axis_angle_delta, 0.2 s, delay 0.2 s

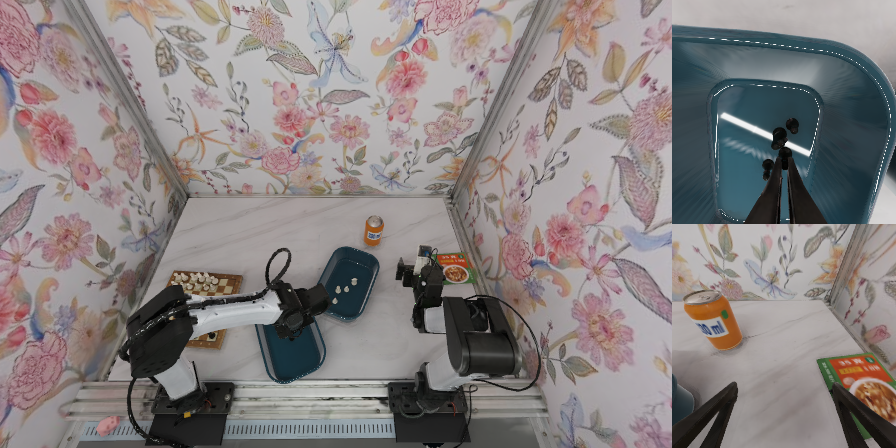R 369 -328 89, 94 -10 -34, -9 -99 3, 95. L 185 57 44, 23 8 -97, 46 -89 4, 7. Camera -120 -60 882, 63 -1 -77, 0 -100 1

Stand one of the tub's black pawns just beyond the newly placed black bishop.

right position: 0.0 0.0 0.0; rotation: 0.68 -0.71 -0.17 0.1
left position: 0.4 0.4 5.4; rotation: -0.75 -0.47 -0.46 6.7; gripper: 0.4
